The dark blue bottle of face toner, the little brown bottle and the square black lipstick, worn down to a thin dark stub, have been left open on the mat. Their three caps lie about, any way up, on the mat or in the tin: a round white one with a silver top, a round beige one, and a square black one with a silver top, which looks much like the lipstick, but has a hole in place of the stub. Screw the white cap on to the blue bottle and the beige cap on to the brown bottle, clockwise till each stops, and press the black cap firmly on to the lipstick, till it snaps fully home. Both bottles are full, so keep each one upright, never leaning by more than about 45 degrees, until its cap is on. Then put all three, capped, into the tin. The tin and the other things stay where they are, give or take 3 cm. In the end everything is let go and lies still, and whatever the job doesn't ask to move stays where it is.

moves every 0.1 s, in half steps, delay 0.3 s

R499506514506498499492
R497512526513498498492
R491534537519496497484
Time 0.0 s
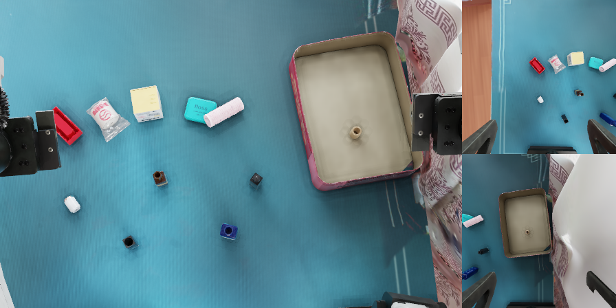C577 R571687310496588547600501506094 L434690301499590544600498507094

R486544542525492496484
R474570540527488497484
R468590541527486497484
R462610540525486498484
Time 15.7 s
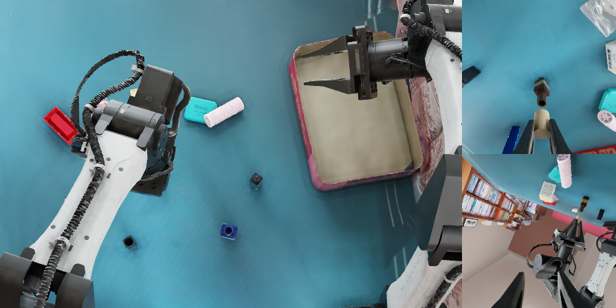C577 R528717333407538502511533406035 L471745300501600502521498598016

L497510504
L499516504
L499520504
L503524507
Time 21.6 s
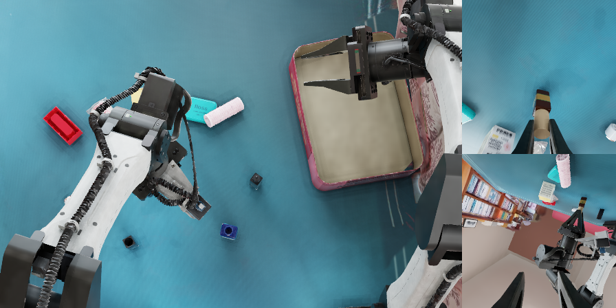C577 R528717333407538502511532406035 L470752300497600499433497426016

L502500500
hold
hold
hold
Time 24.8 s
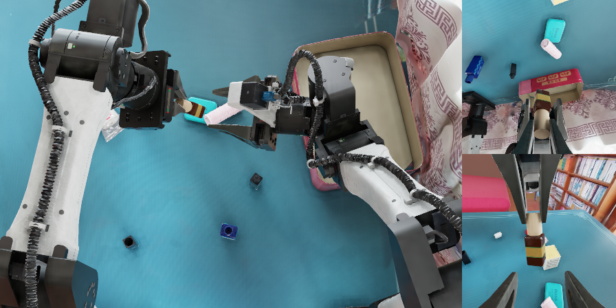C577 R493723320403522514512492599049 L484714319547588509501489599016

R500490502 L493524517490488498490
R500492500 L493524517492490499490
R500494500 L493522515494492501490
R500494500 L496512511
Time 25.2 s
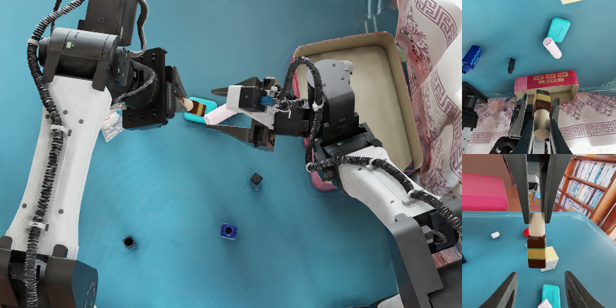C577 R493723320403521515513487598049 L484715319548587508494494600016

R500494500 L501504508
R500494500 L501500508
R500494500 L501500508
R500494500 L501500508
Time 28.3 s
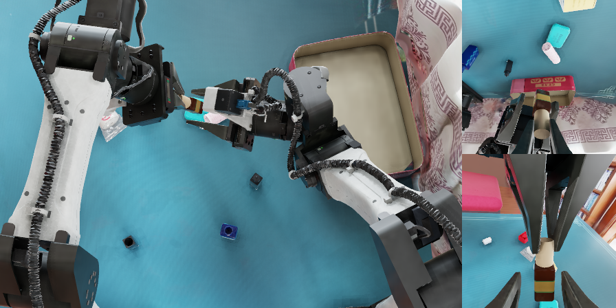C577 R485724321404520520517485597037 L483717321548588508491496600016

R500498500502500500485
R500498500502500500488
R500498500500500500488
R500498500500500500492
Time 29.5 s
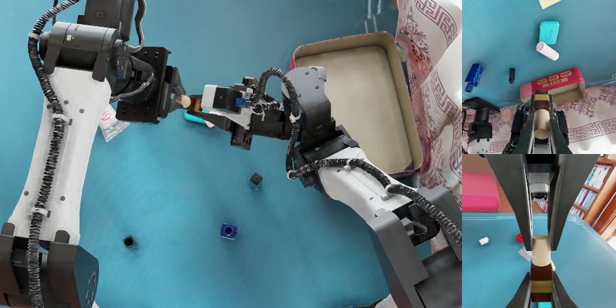C577 R485724322405520522519484597018 L483717322548587507527477594016

R499500492498494502490 L503500492549602509490
R499500492498494502490 L504500491537576507490
R499500492498494502490 L504500491530560505490
R499500492498494502490 L504500491519544506490
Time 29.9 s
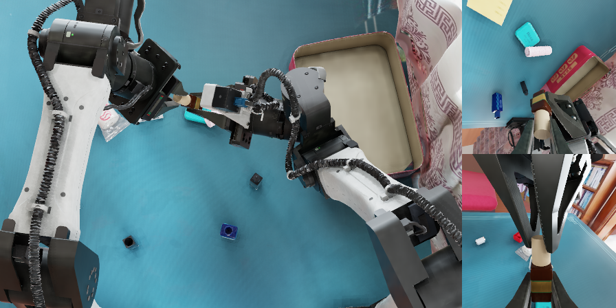C577 R485724323405520524521483596019 L483717322549587506567458562016

R499500492498494502490 L504500491513532504490
R499500492 L501500492509522504490
R499500494 L501500494508518503490
R499500494 L503502494508516503490
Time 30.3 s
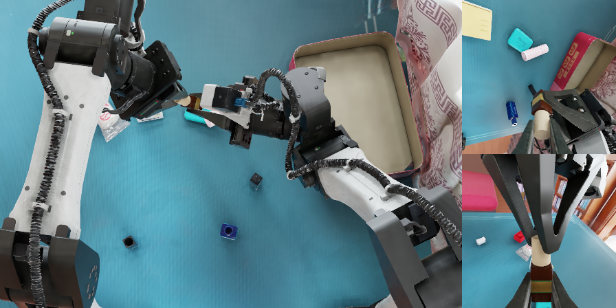C577 R485724322405520523520484597019 L483717322549587505577454544016

R499500496 L503500494508514503490
R499500496 L502500498506512503490
L502500498504510501490
L502500498504506501490
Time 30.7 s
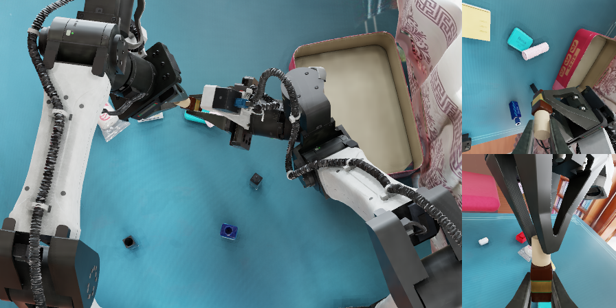C577 R485724322404520521518484597019 L483717321549587504579454541016

hold
hold
hold
L503500496500500500520
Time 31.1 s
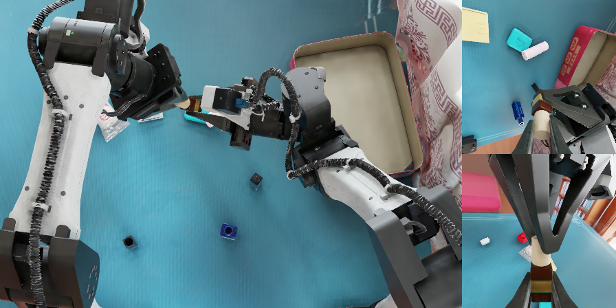C577 R485724321404520521518485597019 L483717321549587504580453537016

L503500496500500500520
R501500504 L500500498498498500515
R503504515503510496490 L500500498496492497500
R503504517503512496490 L500498498494492497500
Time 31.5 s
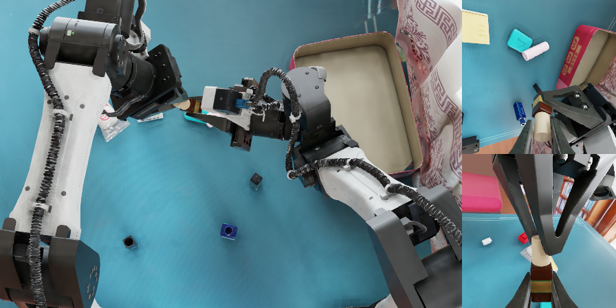C577 R484723320403519517514486598019 L483717321547588504582454534034

R503504517503512496490 L500498498494492497500
R505504519503512496490 L494486499496492497500
R503504515503510496490 L488474498496494497500
R530544505476520477490 L463478481501490506521
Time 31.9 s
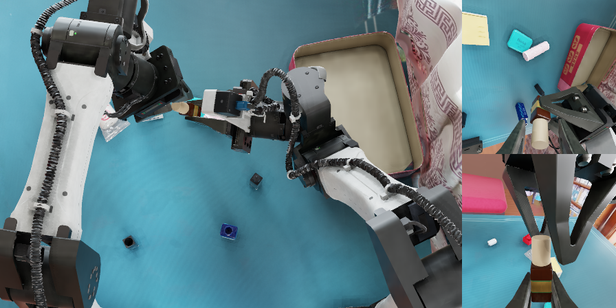C577 R484723320403519517515486598019 L483717321547588504582454534034

R556586494449530458490 L438482462503488515521
R599582481433546443490 L394522446514476537511
R633558473430558435490 L364552441529468556500
R659526476433568431490 L358576432531466565500
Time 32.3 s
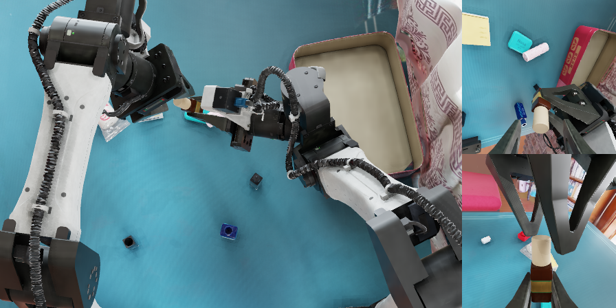C577 R486728321407528522521493597018 L481717320546589505582456536055

R669510478434572429490 L359580438533466565500
R667506487435576431490 L366578441532468561500
R668508490435578433490 L371578436529468556500
R655530497440574440490 L384570445528472550500
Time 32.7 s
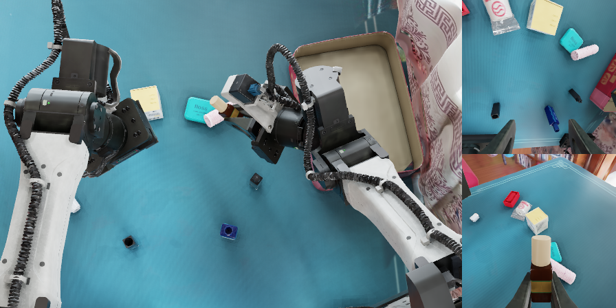C577 R508730323433564538555508583018 L461731300517597515586478546055

R643546507444572447490 L397560453528474546500
R622602500445562456490 L417552475524480537500
R608640485444552459490 L431550486517484528500
R586640473453540467490 L450536505513488519500
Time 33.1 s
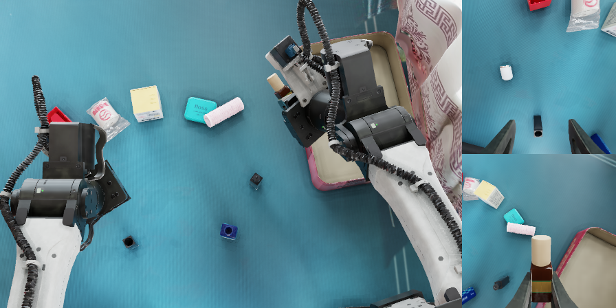C577 R528730329467586540583506556018 L446746285493597522583493555055

R566626471462530475490 L463526514510494514500
R548602470473522483490 L476506520510498512500
R534582478480516488490 L480500519508498510500
R525566486487512492490 L483498513504498509500
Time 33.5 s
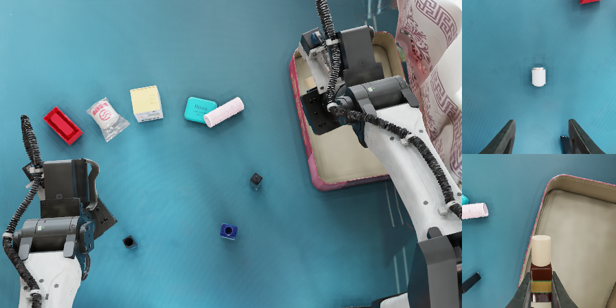C577 R539746329486595526592503540018 L440753282486596524580497560055

R518558491493508495490 L484500507503498507500
R517560487492506497490 L485500505501498506500
R515562482492506497490 L487502504501498506500
R514558480491504496490 L489502504
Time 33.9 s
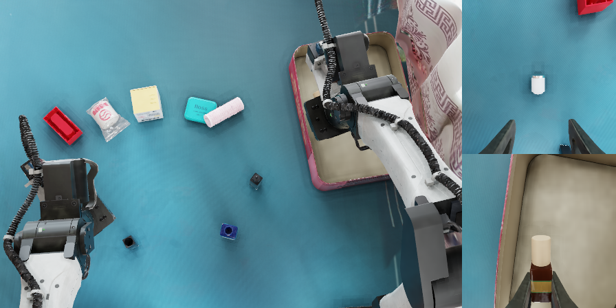C577 R542756328491597521594501535018 L439753284484595527580496560055

R512554478491504496490 L491500503
R512542480490504498490 L494500501
R512532480492504499490
R512526480492504499490
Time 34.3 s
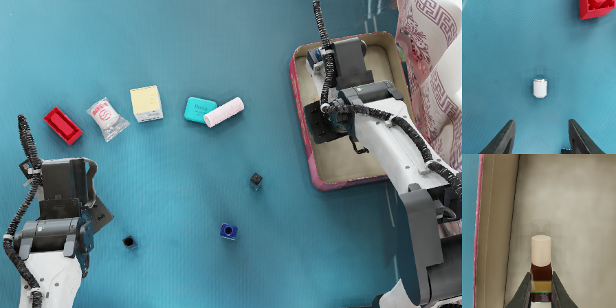C577 R542761328492598520594500535018 L438753284482594527580498560055

R512526478490504498490
R512524476490504498522
R512524476490504498522
R510522477490504498516
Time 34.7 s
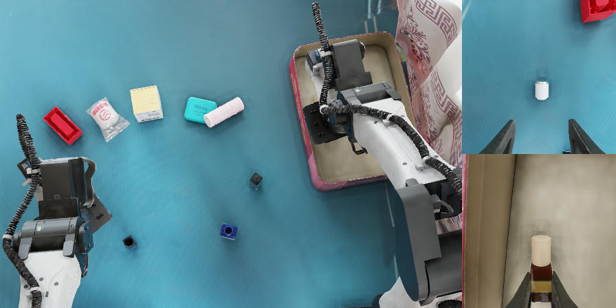C577 R542762328492597521594500535018 L438753284481594527580498560055

R505516485494502499500
R501508492
R501502496
hold
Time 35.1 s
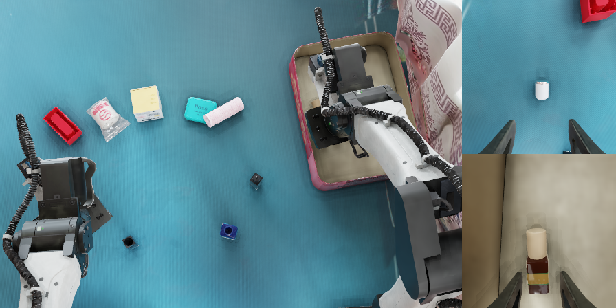C577 R544765325493598518594501533039 L438753284481594527580498560055

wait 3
R500488498 L497508516506502501500
R501476496 L494516533512504502500
R501442496499502504500 L491536529508504501500
R500408498501506506500 L489548525502504500500
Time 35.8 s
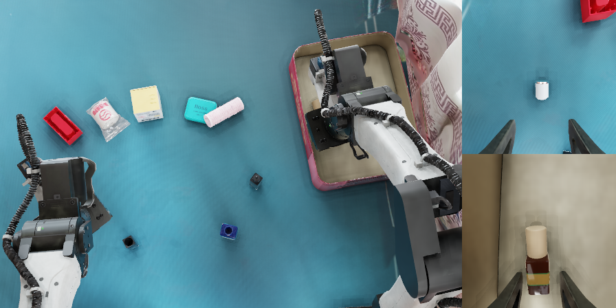C577 R544765325493598517594501533039 L438753285481594527580498560055

R490378531503530539500 L492544521
R478358567508552568500 L494534521
R481376574509556577500 L498522522507502497500
R481398560506548570500 L499518518505502497500
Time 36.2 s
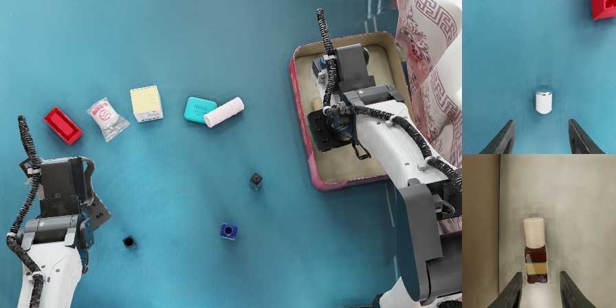C577 R545757327489598518597507525039 L436762285480595525580501560055

R474422534503528553500 L501510514
R471432527505518540500 L504504511505502497500
R472444519505508527500 L506500509505502497500
R475452514507502519500 L507500507
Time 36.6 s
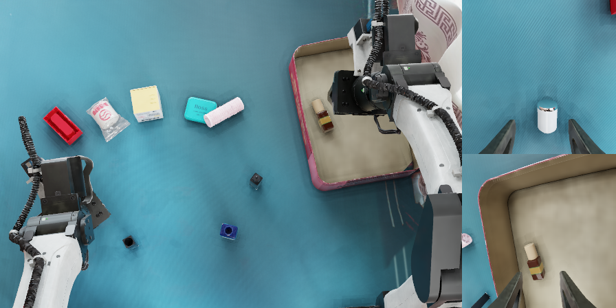C577 R547747336469591526595532499039 L434765287480595525580501560055

R481454513507498516500 L507500507503502496492
R483456513508498512500 L507500507503502496492
R485456514508496512500 L507500505503502496484
R485456514508496510500 L506500503501502496484
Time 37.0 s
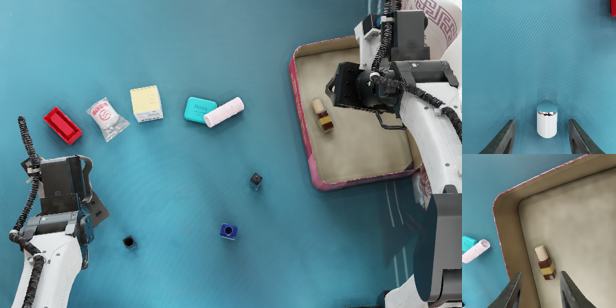C577 R546746336465590526593537496039 L434765287480594526580500560052

R488462512508496510500 L506500501500502498484
R491476503505498505500 L504500501500502500484
R494484497 L502500500500500500484
R498488498 L500500500500500500486
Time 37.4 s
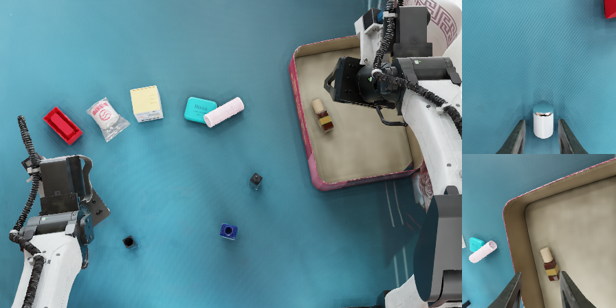C577 R544743339462588528591541497039 L435765288482594527580499560029

R498494498 L500500500500500500488
L500500500500500500492
L500500500500500500492
L500500500500500500492
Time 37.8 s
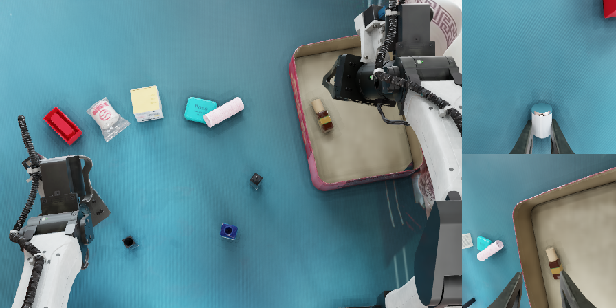C577 R544741338460587529591542498039 L435765288482594527580498560018

hold
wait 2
R482494501508492503512 L500486500
R465484500513486506512 L500472500
R430472492524472512507 L510444512512520510490
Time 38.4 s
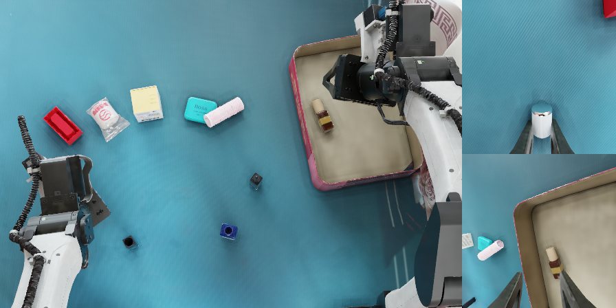C577 R544741338460587529591542498042 L435765288482594527580498560018

R397464484534460516500 L522416526525538519490
R360460467543444522500 L539396556548574537490
R339454459548436525500 L550396572561600554490
R326448452552430526500 L560404574572612562490
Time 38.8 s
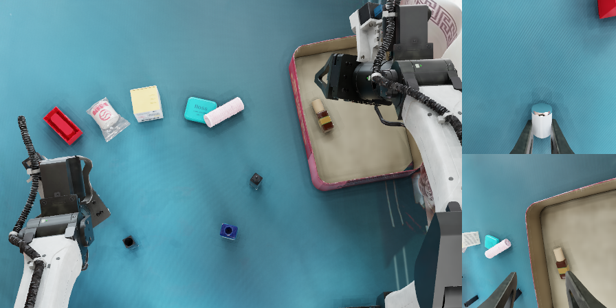C577 R534735336453582532588546512051 L438758290482591538587496549018

R322444450554430528500 L569400579582618565490
R327446446554430528500 L579384583590618563490
R333450444552432528500 L588368585599618562490
R348454450548438525500 L586368574599616560490
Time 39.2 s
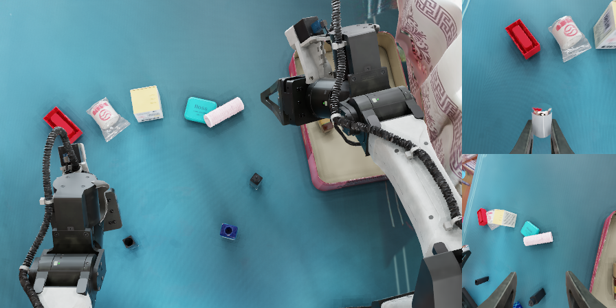C577 R511729327435570529574549545051 L445750296489573567599510506018

R359458456544444524500 L580372561599612560490
R383472471535454521500 L571390556587606556490
R397482484529464517500 L567416547576600552490
R423496500522476512500 L558420541569586543490
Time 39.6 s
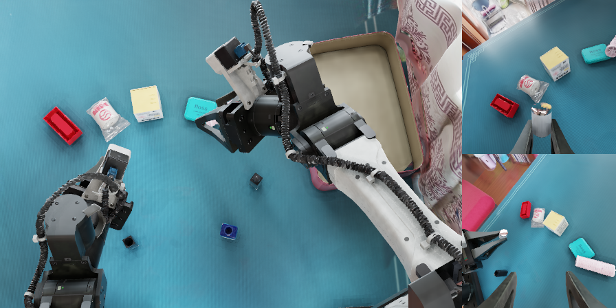C577 R485720315419556517546544577051 L456738307522542588581543460018

R440504507517484509500 L549406543569576537490
R459506511513490508500 L539394546568560530490
R469504513511492506500 L527406539557548524490
R476504512509494506500 L520434522540532515490
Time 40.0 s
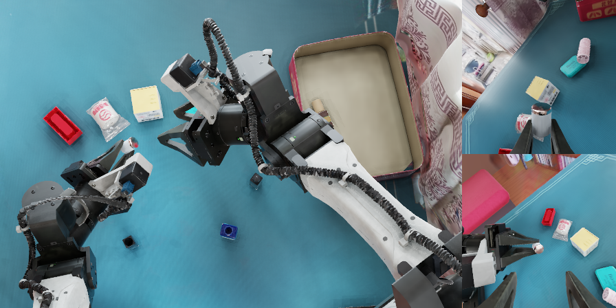C577 R476719312415552511536540584051 L462737312549531581553564444018

R478504510509494506500 L512452512527520509490
R478504510509494506500 L507462507519512506490
R478506510507494505500 L503466509514508502490
R481504507508494503500 L500468510512506502490
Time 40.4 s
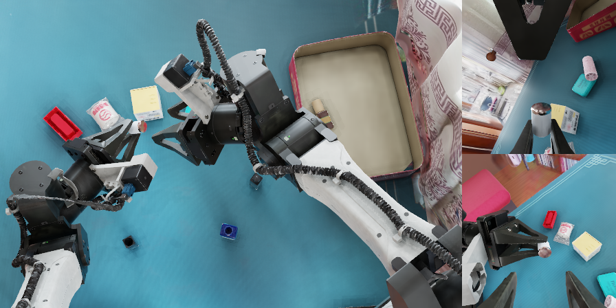C577 R475719313415551512535540585051 L465731315559523577539575447018

R487500506506496503500 L498470510512504502490
R493494503506498503500 L498474510510502502490
R497494504 L499484506506502501490
L500490502
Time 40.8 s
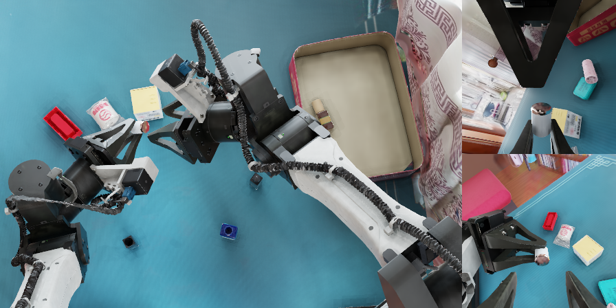C577 R473721314414550511533538586051 L465729316560521577538577449018

L500494502
hold
hold
hold
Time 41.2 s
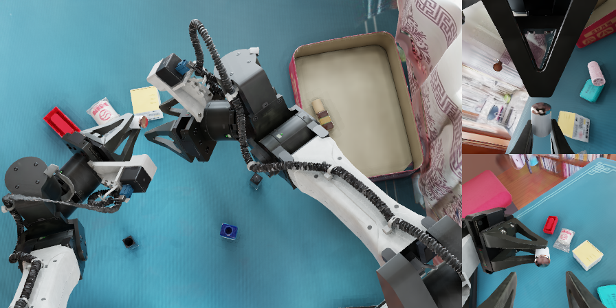C577 R472719314413548511532537587051 L465727316561519577537579451018

R493504503
R484506507500502502500
R476512508
R473518505
R474516508
R478510510500506502500
R483506513502508502500
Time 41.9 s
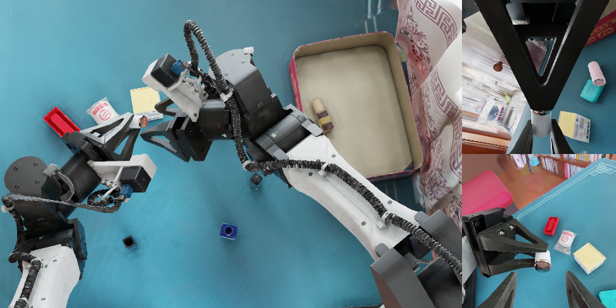C577 R469721314413548510530537588051 L465727316561519577537579451018

R485506514502508502500
R491506515500508500500
R496508513498510498500
R499504514498510498500
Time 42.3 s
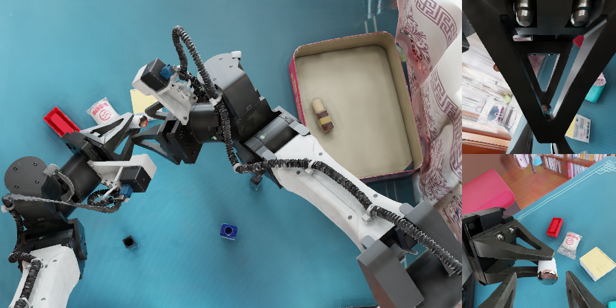C577 R466723313412546509528537589051 L465727316561519577537579451018

R502502513500510498500
R502502513500510498492
R502502513500510498492
R502504511500508498484
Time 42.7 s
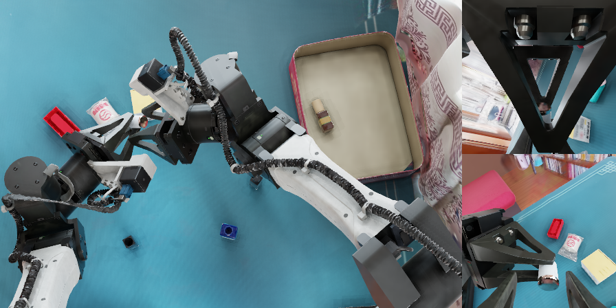C577 R465723313412546508528537588051 L465727316561519577537579451018

R503502507500506498484
R501502504500504498484
R502502500500502500484
R500502498500500500484
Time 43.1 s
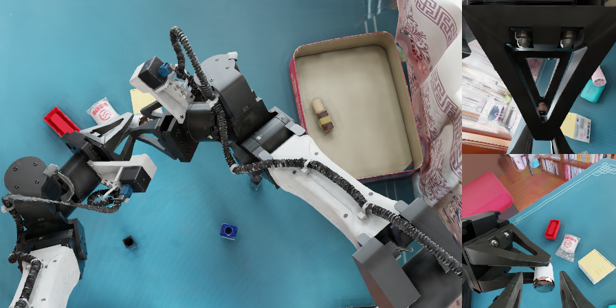C577 R465723315412547512532537587031 L465727316561519577537579451018

R500502498500498500487
R500502498500498500488
R500502498500498500492
R500500498500498500492
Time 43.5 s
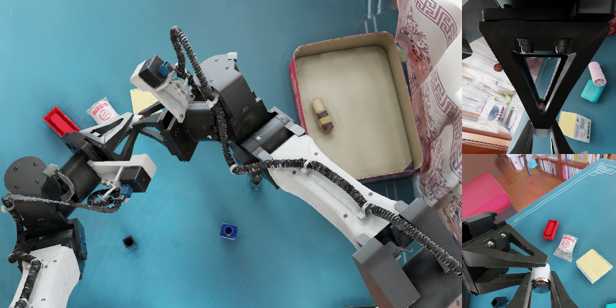C577 R465723315413547513533537587019 L465726316561519577537579451018

R500502498500498500492
hold
hold
hold
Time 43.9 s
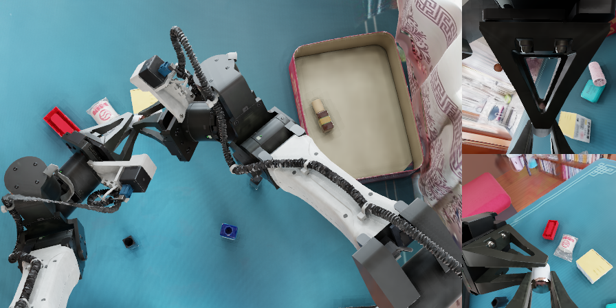C577 R465723315413547513533537587019 L465726316561519577537579451018

L498502500500500500520
L498502500500500500520
L500502500500500500515
hold
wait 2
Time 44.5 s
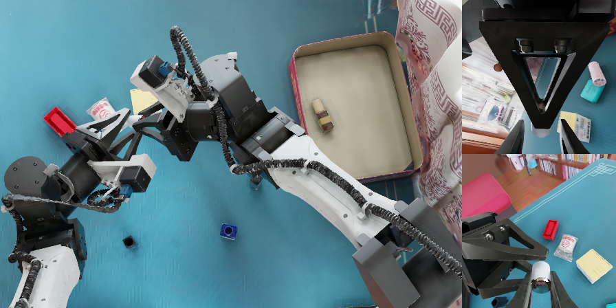C577 R465723315413547513533537587019 L465727316561519577537579451037

R511496494500496498490 L492500488
R524492490503494496490 L484498479
R543500465516466479490 L456492476502490500500
R562510438529440461490 L439490475504482503500
R593528411544414437490 L428492495507472505500
R620546387551396420490 L427494513509464506500
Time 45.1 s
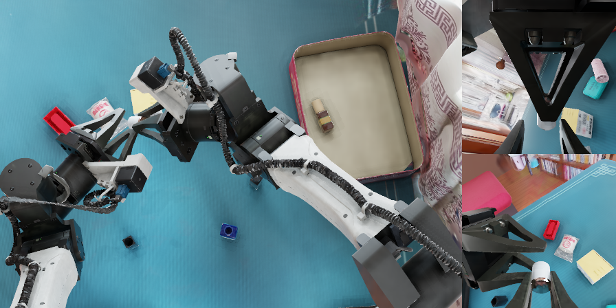C577 R465723314412547510528533590019 L462725315559519578538579452037

R621542380556388417490 L450508515504472503500
R623542384556388417490 L463508516504476503500
R618542385554390414490 L476510508502484500500
R619538391554392414490 L485508503500490498500
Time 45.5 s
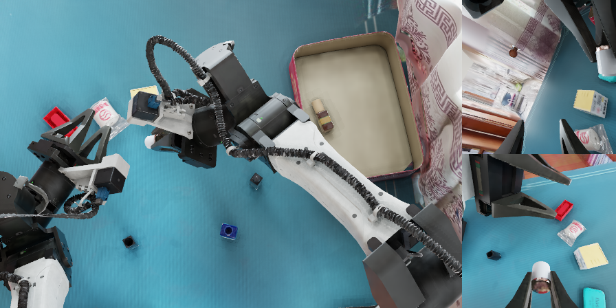C577 R476726303433574491486499599019 L451722317545517588541583463037

R618528397554396416490 L492510501500494498500
R619518404553400420490 L494510499
R611508416549412432490 L494510497
R607510426542424438490 L496510497
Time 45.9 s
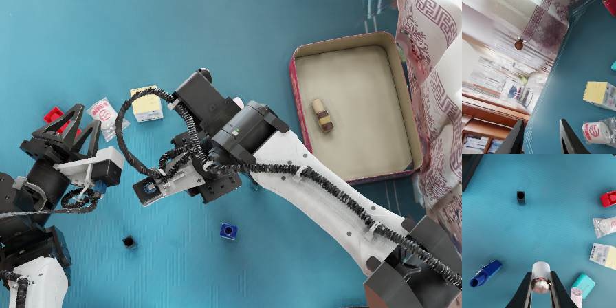C577 R484734289465593487440488579019 L449722318542516589542584465037

R598518453527452450490 L496510497
R583520476517474460490 L498508498
R570510492509490471490
R560500495506496479490
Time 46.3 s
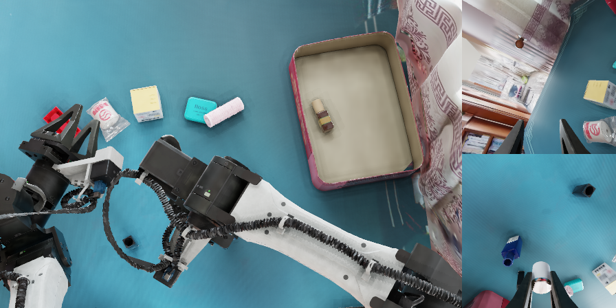C577 R491736276489599500411490544019 L448723317541516590543584466037

R554494493503500482490
R552494491503500482490
R550492493503500484490
R550492491503500484490
